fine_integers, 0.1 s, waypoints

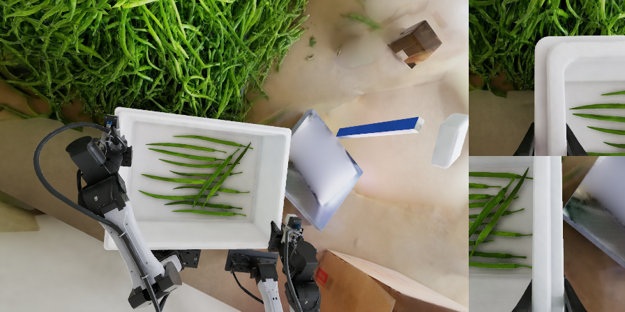R 221 -139 382, 54 7 -84, 11 -99 -1, 24. L 398 422 384, 56 6 -83, 12 -99 1, 24. Camera 406 290 1189, 2 -27 -96, 21 -94 27
22131,-13856,38250,-29686,-1658,-8869,2413,39842,42233,38396,-29709,-1819,-9127,2380

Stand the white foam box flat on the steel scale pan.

22366,-16318,38373,-29777,-1623,-8922,2152,40296,39644,38185,-29792,-1746,-9102,2128
